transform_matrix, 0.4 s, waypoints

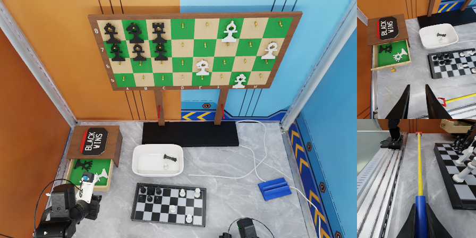R 131 -123 54, 5 86 -50, 100 -4 3, 18. L 267 293 249, 62 -13 -78, -20 -98 0, 30. Camera 4 -18 1129, 57 1 -82, 1 -100 -1
right matrix: -0.005 0.999 0.051 0.131 0.503 -0.042 0.863 -0.123 0.864 0.030 -0.502 0.054; gripper: 0.018
left matrix: 0.759 -0.202 0.619 0.267 -0.158 -0.979 -0.126 0.293 0.632 -0.002 -0.775 0.249; gripper: 0.030

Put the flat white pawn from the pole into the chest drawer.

right matrix: 0.019 0.996 0.083 0.164 0.358 -0.084 0.930 -0.134 0.934 0.012 -0.358 0.155; gripper: 0.000
left matrix: 0.759 -0.201 0.619 0.267 -0.157 -0.980 -0.126 0.293 0.632 -0.002 -0.775 0.249
